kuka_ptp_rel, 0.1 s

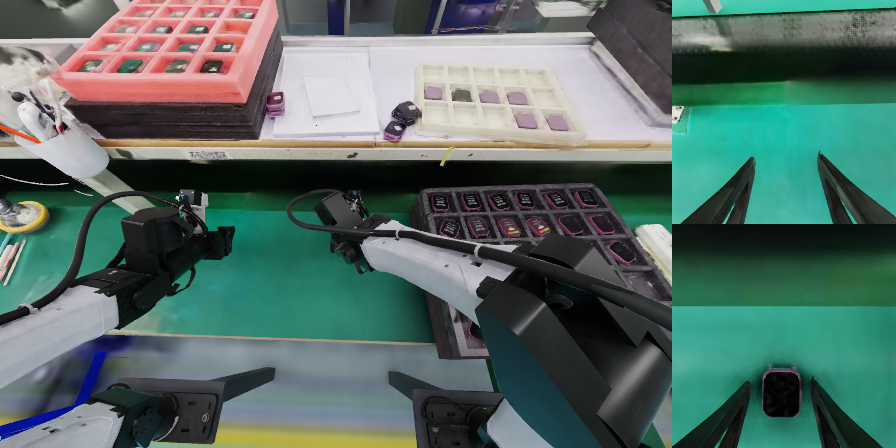R joints 39 116 71 -22 19 36, 380 -63 18, 49 -2 -87, -2 -100 1, 60. L joints -9 81 32 7 -6 -6, 363 264 80, 75 0 -66, 0 -100 0, 62. Camera 119 -40 565, 48 3 -88, 3 -100 -2

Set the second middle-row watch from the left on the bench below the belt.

R: PTP_REL {A1 -0.03, A2 -0.76, A3 0.03, A4 -0.14, A5 -0.07, A6 0.26}
R: GRIP(59.8)
L: PTP_REL {A1 -2.96, A2 0.86, A3 0.93, A4 -0.24, A5 -2.38, A6 -2.12}
L: GRIP(60.5)
